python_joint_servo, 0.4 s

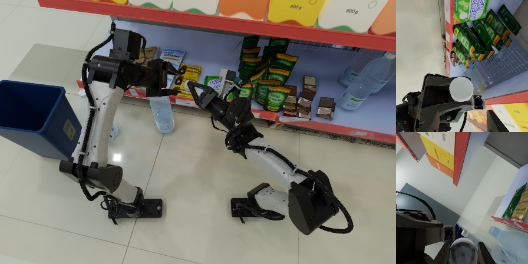R joints 31 64 39 36 -15 63, 305 4 368, 67 71 19, 47 -22 -85, 29. L joints -14 87 112 -77 38 -101, 292 49 396, 32 -72 -61, 85 -6 52, 48. Camera -192 -19 961, 49 1 -87, -1 -100 -2
right.servo_j([0.537, 1.114, 0.679, 0.629, -0.271, 1.100])
right.gripper.move(0.029)
left.servo_j([-0.249, 1.514, 1.958, -1.347, 0.669, -1.761])
left.gripper.move(0.048)

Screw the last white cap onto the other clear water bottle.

right.servo_j([0.537, 1.100, 0.684, 0.641, -0.279, 1.106])
right.gripper.move(0.000)
